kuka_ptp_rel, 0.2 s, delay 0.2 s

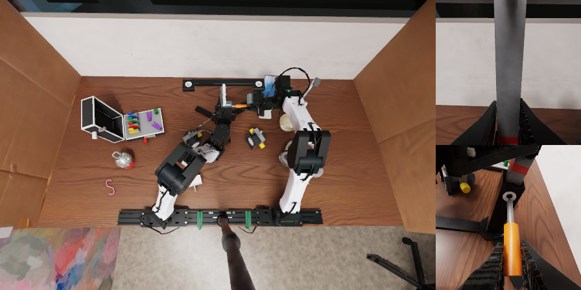R joints 1 127 104 -47 -61 -91, 483 -96 155, 16 87 -47, 94 2 35, 15. L joints -40 121 60 71 -40 6, 477 3 216, 99 2 14, 2 -100 0, 20. Camera 26 39 902, 33 -2 -94, 0 -100 2

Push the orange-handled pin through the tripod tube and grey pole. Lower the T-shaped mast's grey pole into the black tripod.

R: GRIP(0.0)
L: PTP_REL {A1 0.00, A2 0.34, A3 -0.01, A4 0.30, A5 0.00, A6 0.00}
L: GRIP(16.4)
